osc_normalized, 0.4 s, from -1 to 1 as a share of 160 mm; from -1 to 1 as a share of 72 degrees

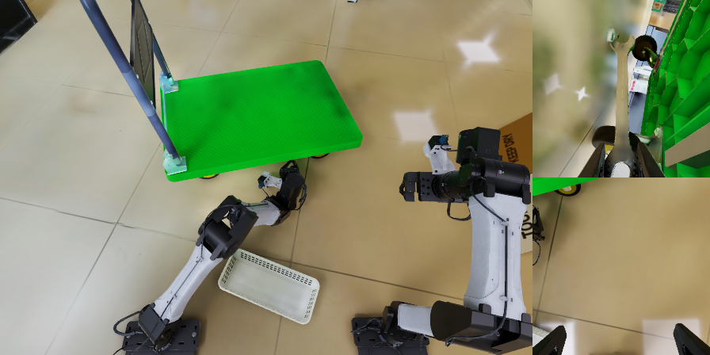R 280 -358 307, 45 1 -89, -3 -100 -3, 95. L 545 -75 53, 97 -15 -20, 23 19 95, 30. Camera -98 38 931, 56 -2 -83, -2 -100 1

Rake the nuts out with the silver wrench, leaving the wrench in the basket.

[0.000, 0.000, 0.000, 0.000, 0.000, 0.000, -1.00, -0.004, -0.007, -0.003, 0.006, -0.001, 0.011, 1.00]
